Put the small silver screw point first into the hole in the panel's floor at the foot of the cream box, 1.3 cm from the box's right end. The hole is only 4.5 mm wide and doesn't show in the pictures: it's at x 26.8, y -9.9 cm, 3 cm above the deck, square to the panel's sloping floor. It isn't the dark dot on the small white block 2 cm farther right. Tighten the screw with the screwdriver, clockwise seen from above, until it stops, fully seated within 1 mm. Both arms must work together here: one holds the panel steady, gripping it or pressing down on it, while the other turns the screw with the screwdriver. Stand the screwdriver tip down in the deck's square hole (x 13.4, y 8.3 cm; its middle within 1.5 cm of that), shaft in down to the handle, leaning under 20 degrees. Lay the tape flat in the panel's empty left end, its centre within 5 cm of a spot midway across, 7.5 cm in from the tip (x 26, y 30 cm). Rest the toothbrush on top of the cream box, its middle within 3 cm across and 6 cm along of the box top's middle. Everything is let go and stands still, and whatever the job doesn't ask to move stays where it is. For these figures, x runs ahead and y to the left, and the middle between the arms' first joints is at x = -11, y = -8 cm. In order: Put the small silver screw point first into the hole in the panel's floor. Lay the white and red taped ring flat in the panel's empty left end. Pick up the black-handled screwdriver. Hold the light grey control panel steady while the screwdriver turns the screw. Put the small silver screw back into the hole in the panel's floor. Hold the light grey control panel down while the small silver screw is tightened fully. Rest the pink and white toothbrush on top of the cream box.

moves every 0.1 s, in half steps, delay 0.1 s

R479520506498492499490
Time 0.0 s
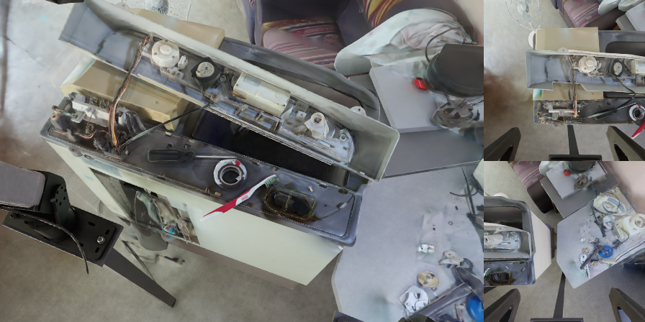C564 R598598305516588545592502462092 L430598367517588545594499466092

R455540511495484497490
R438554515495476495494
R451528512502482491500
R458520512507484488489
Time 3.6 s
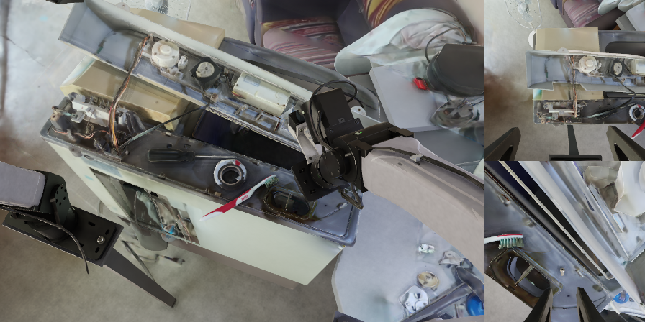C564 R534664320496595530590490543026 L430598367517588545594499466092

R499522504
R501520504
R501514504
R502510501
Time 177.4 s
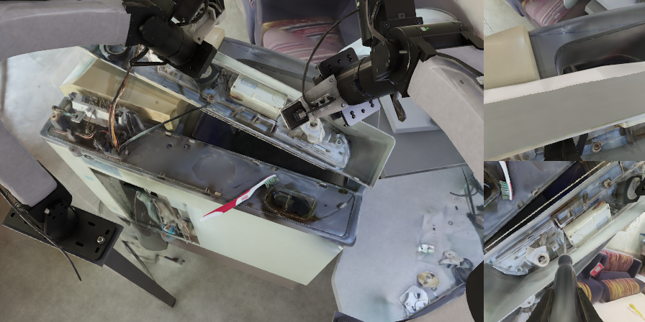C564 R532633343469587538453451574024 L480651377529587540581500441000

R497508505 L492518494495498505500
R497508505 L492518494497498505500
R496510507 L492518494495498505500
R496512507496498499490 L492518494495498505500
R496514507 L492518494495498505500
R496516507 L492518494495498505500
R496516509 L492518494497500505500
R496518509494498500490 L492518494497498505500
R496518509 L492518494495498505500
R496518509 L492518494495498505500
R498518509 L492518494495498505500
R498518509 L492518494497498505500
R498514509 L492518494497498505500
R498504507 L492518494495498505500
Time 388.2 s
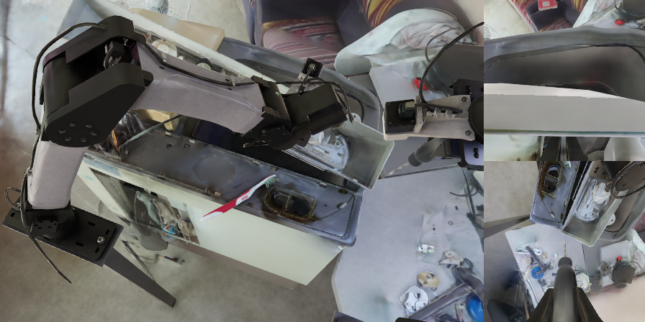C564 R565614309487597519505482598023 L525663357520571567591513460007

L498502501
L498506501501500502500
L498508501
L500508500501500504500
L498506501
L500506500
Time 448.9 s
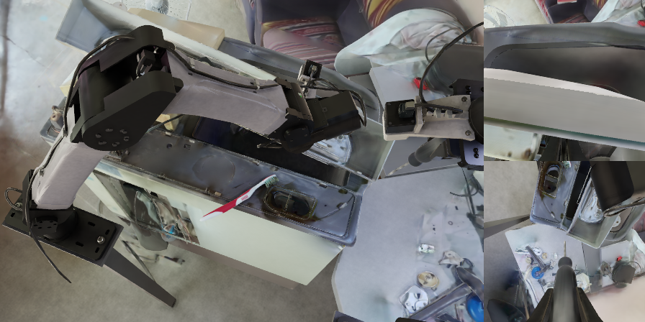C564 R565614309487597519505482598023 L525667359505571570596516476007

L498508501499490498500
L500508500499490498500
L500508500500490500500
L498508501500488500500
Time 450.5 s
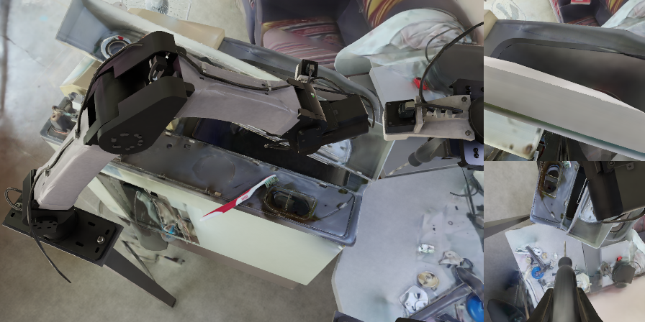C564 R565614309487597519505482598023 L524666359498570571599513489007

L500508500
L500508500
L500508500
L500508500
L500508500
L500508500
L500508500499498502514
L500508500
L504510499498500501496
L506512500497498497494
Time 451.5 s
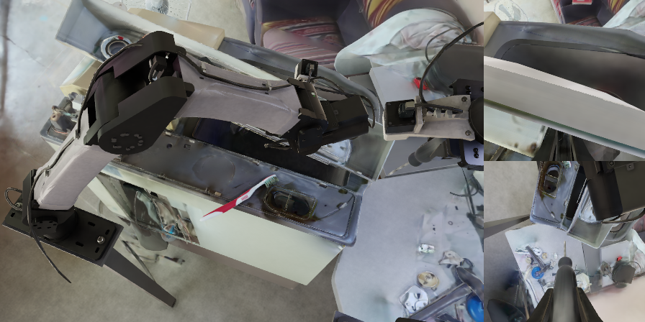C564 R565614309487597519505482598023 L524666359497570571598515490014

L506510500
L504508501
L506508498
L506508498
L506508498
L504508501
L504508501
L506508500
L506508498
L506508498
L506508498
L506508500
L504508501
L504508501
L506508498
L506508498
L506508498
L506508500
L506508498498500499495
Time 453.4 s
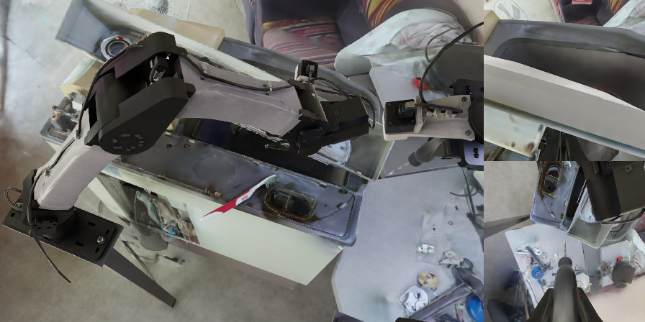C564 R565614309487597519505482598023 L524666359497570571598514490008

L504508499498500499495
L502508499
L502508501
L502508499
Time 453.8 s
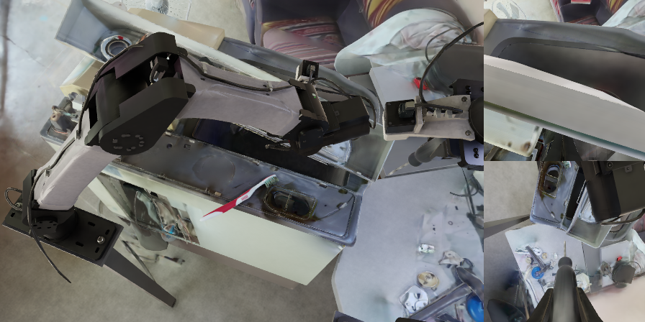C564 R565614309487597519505482598023 L525667358498570571598514489000

L502508499
L502508499
L501508502
L501508502
L501508502
L502508499
L502508499
L502508499
L502508499
L502508499
L501508502
L501508502
L502508499
L502508499
L500504500498502501500
L498498501500506500500
L500498500498510501500
L499498498498512499500
L504494499499512496500
L501496498497512497500
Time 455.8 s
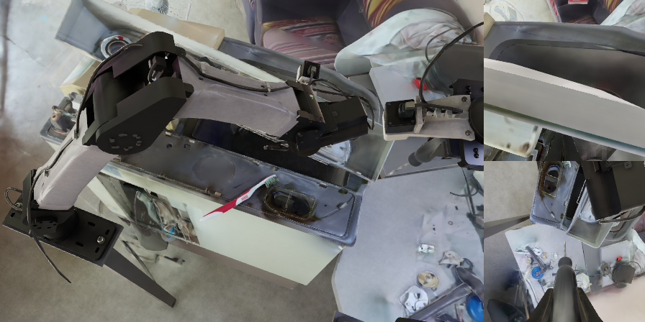C564 R565614309487597519505482598023 L525667358499570571598515486000

L502496499497512497500
L499496498495512497500
L499496498495514497500
L500496500495514497500
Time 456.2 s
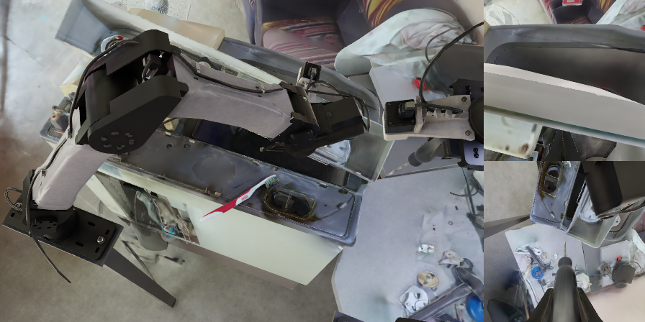C564 R565614309487597519505482598023 L525667358504570572597516480000

L500496500493512498500
L500496500493512498500
L498496499493512498500
L498498499493514498500
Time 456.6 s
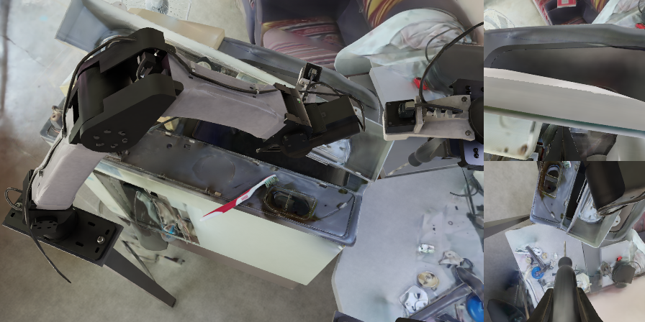C564 R565614309487597519505482598023 L525667358507570571595516475000

L498488499493512496500
L499480498493508496500
L501474496495506495500
L500468494496508495500
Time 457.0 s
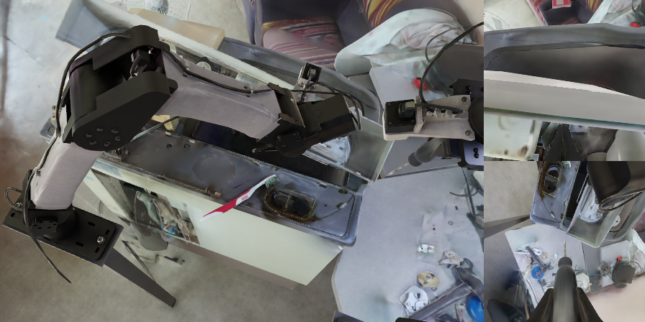C564 R565614309487597519505482598023 L525667358510570571595515471000

L501462489499510496500
L504458484501512498500
L505458488503510497500
L505458495503508497500
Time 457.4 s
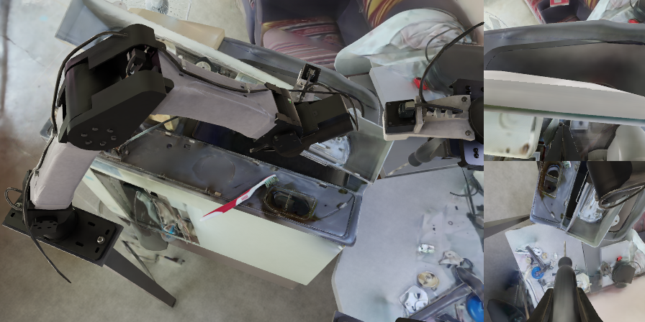C564 R565614309487597519505482598023 L524667357511571570594515469000

L505458495505506495500
L505458496505506495500
L507458496505504495500
L507458496505504495500
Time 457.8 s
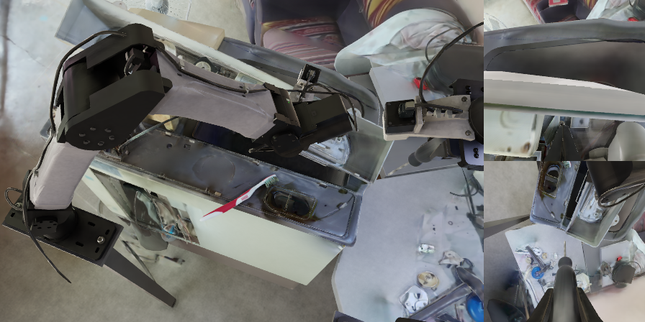C564 R565614309487597519505482598023 L524667357512571569593516468000

L507458496505504495500
L507460496502504493500
L510460497504502493500
L515462502506500490500
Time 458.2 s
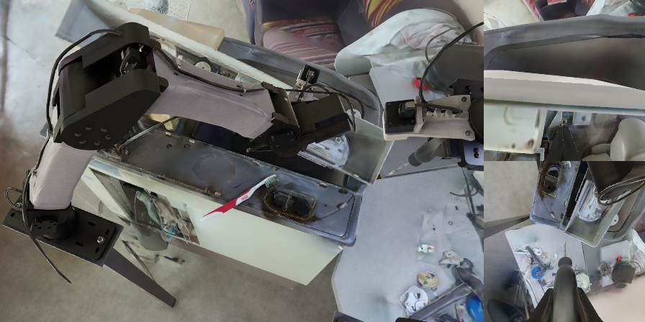C564 R565614309487597519505482598023 L523666356511572568592518466000

L518464505507500490500
L521468507507500488500
L521472509507498488500
L518476514507498488500
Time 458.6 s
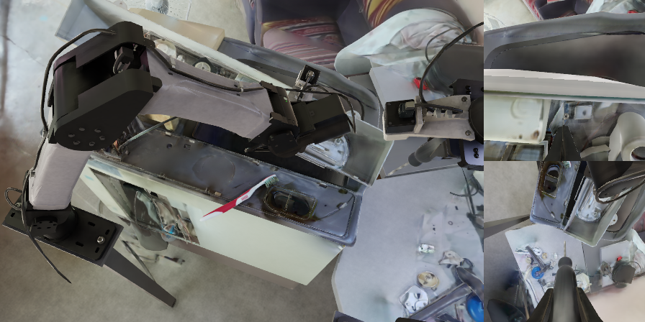C564 R565614309487597519505482598023 L522665354512573567592518464000

L517480516507498490500
L517480516507496490500
L515482515506496490500
L512484513506498492500
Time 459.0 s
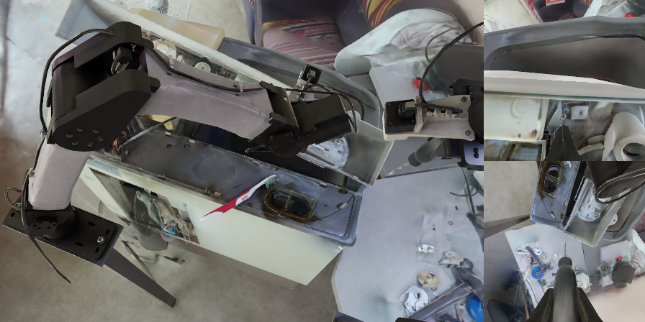C564 R565614309487597519505482598023 L523664354513572568592517464000

L511486511504498493500
L508490508
L505492505
L501496502
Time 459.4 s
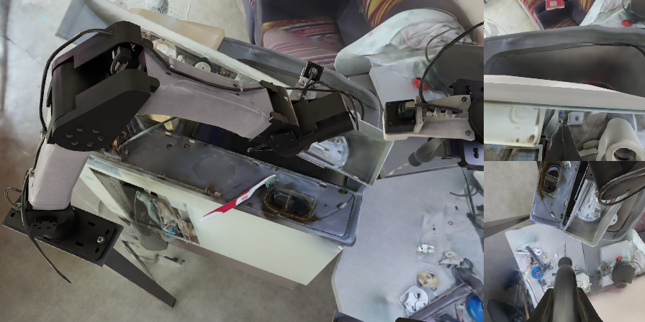C564 R565614309487597519505482598023 L525662355515570570593515465000

hold
hold
hold
L498504501
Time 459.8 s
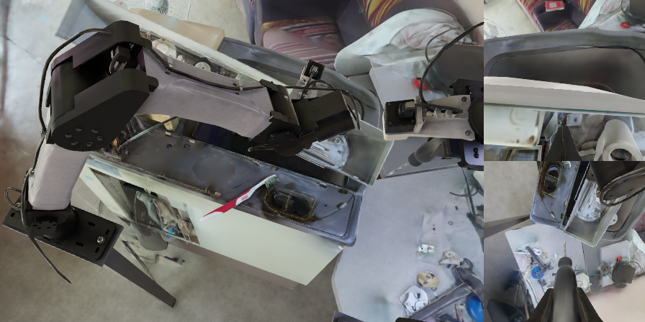C564 R565614309487597519505482598023 L525662355515570570593514465000

L498504501
L498504501
L498504501
L498504501
L498504501
L497494497
L496484493499502498500
L491472484
L487460475499504498500
L479460462496506501500
L468470453494506508500
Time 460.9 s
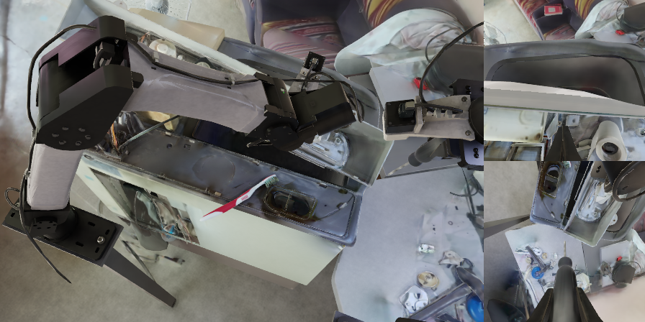C564 R565614309487597519505482598023 L526655355519568571593510465000

L463480442491506513500
L459488437490508515500
L463504450492504515500
L469516465491502513500
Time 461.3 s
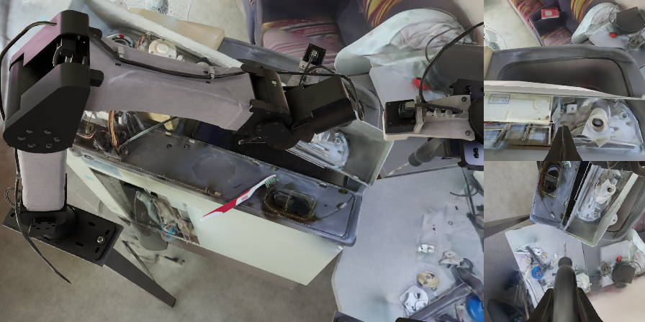C564 R565614309487597519505482598023 L524646350522568570592510462000

L475530476493500512500
L476534482493500510500
L480532481493500510500
L481532483492500508500
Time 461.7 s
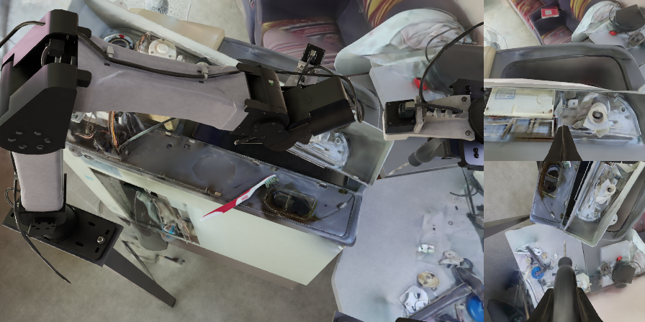C564 R565614309487597519505482598023 L523645349521569569592511461000

L487524483493500506500
L492518486495500504500
L497510490
L499506496
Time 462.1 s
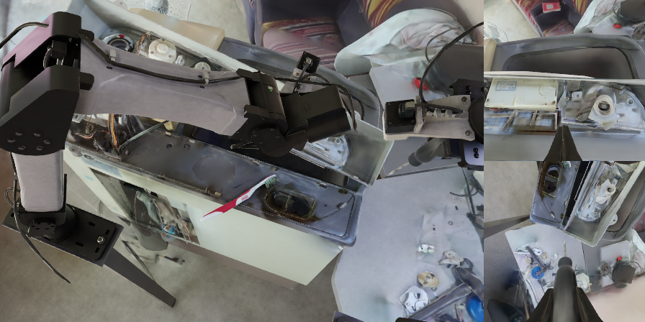C564 R565614309487597519505482598023 L520648347518571568591513462000

L500504500
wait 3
L506514515502502501500
L510528528
L516540541506504498500
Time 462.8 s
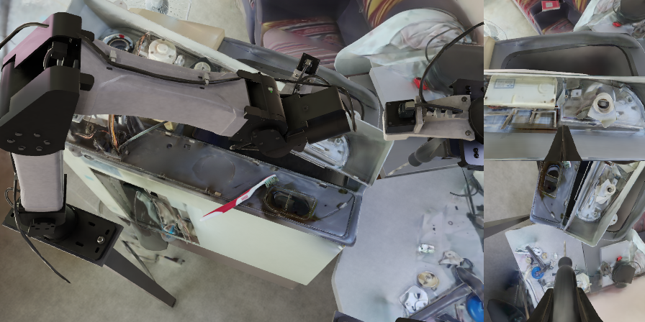C564 R565614309487597519505482598023 L520649346519572567591513461000

L522546548506504498500
L521544544506504498500
L522544540504504501500
L521540531504504499500
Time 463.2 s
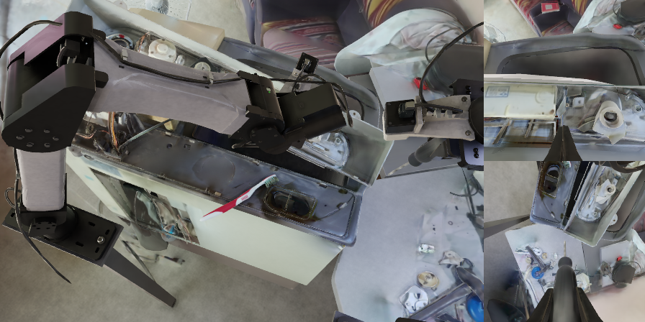C564 R565614309487597519505482598023 L521653350520570568591512461000

L519538530
L514538527
L511538526
L510536522
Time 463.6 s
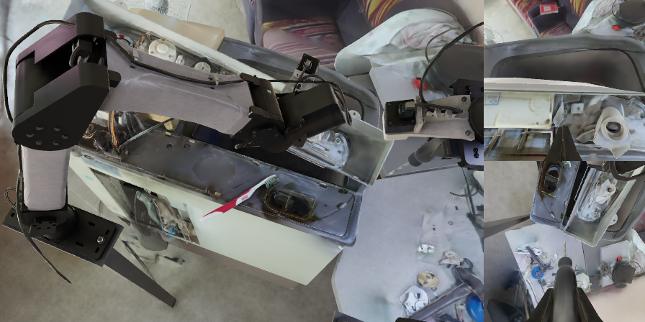C564 R565614309487597519505482598023 L522655353521570569591511460000

L510538522
L508538523
L508538523
L506534521
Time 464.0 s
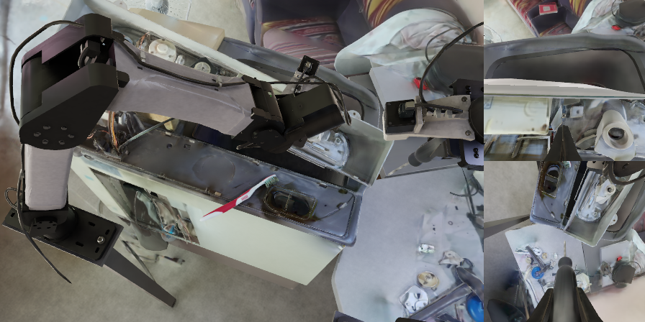C564 R565614309487597519505482598023 L523658354521570569591511460000

L507528519
L507524517
L506524515
L504524515
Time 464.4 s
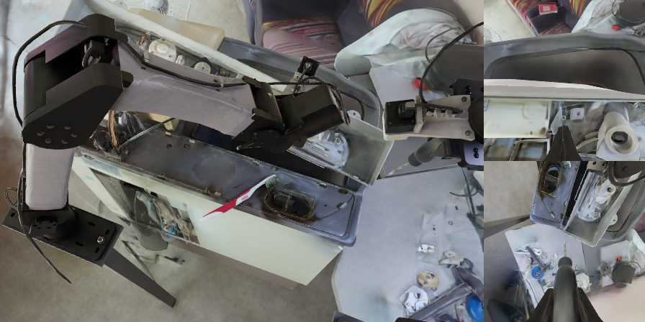C564 R565614309487597519505482598023 L523658354522569569591511460000

L504524515
L504522513
L502512508
L503502503
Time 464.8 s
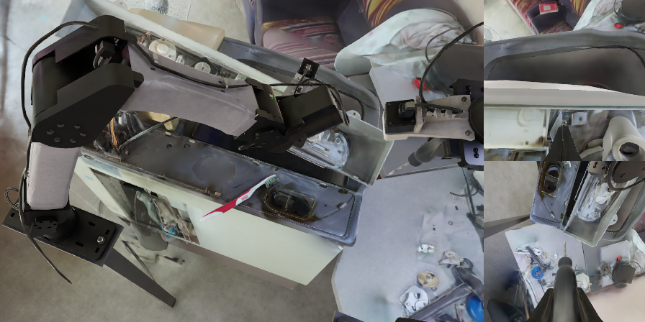C564 R565614309487597519505482598023 L523662356521570569591513460000

hold
hold
hold
hold
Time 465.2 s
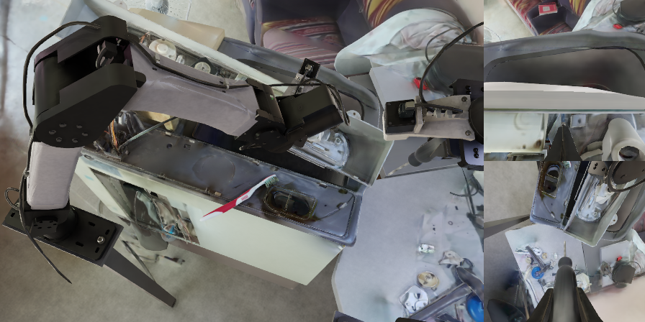C564 R565614309487597519505482598023 L524662356521569569591512460000

L499502502
L499506504
L500510506501498502500
L500512508
L500514508
L503510510501498502500
L504504507
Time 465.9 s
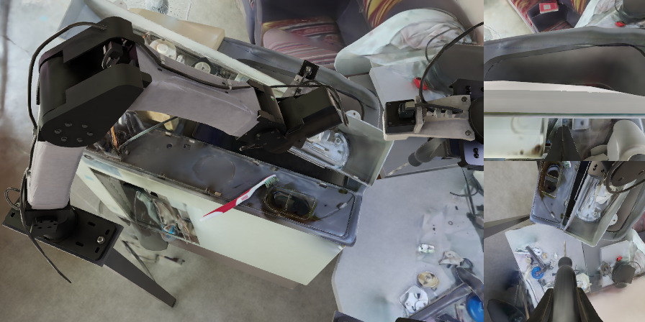C564 R565614309487597519505482598023 L523664357520570569591513460000

L505500505
L507496504
L507494504
L507492504
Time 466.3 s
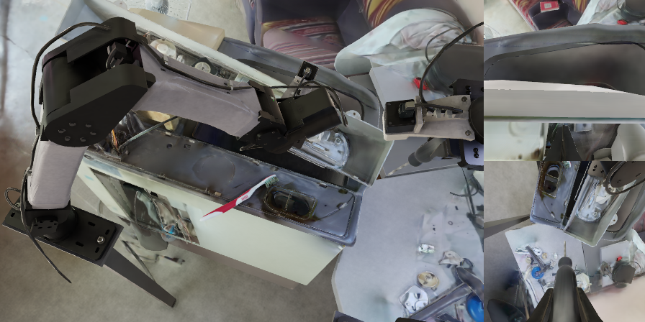C564 R565614309487597519505482598023 L523665357519570569591514460000

L507492504
L507492504
L507492504
L507492504
L505492503
L501496502
hold
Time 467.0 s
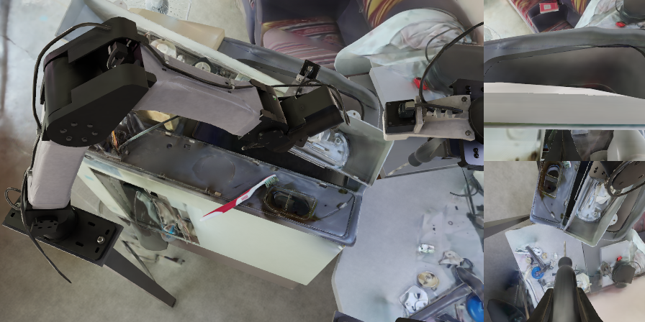C564 R565614309487597519505482598023 L524664358520570569591513460000

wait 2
L496502501
L496504501
L496506501501500504500
L496508501
L496510501
L496508501499500504500
L496508501
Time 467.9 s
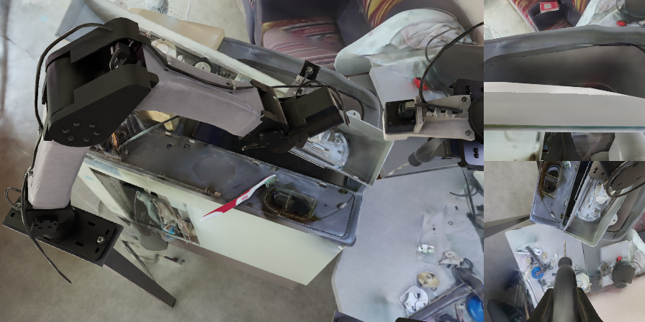C564 R565614309487597519505482598023 L524665358519570569591514460000

L496508501
L496508501
L498508501
L498506501
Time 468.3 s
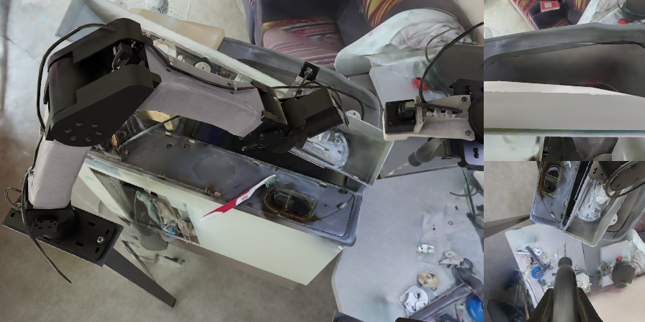C564 R565614309487597519505482598023 L524666358519570569591515461000

L498506501
L498506501
L498506501
L498506501
L498506501
L498504499
L498504499
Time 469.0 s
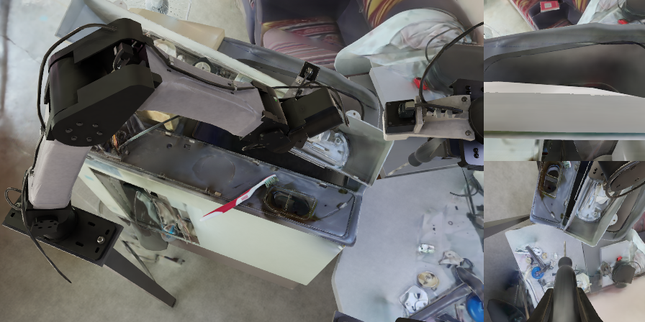C564 R565614309487597519505482598023 L524666358519570569591515461000

L496504499
L498504499
L498504499
L498504499
L498504499
L502492499501498498500
L507482502502498493500
L509472502502498491500
L511462503503498489500
L509458502503500489500
L509454502503500487500
L507452494505500488500
L504450486505502488500
L501448483505504488500
L500448485505504488500
L499448482505504488500
L504446478505504488500
L505444474505506488500
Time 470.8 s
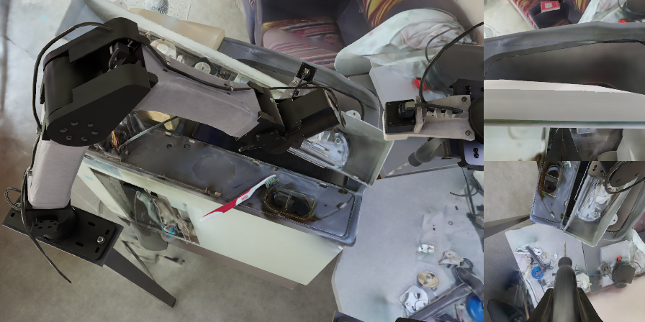C564 R565614309487597519505482598023 L522666358519570569591515460000

L507442473507506488500
L508444477507506488500
L508446483505504488500
L508448485505504488500
